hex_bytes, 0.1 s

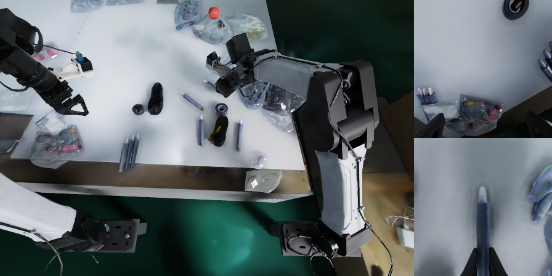R 44 529 461, -40 84 36, 68 1 73, 15. L -404 416 313, 2 100 9, 74 4 -67, 94. Camera 554, -1 91 42, 100 1 0

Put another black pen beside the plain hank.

86F7BA7AC7D3801854E31800800800800800800000
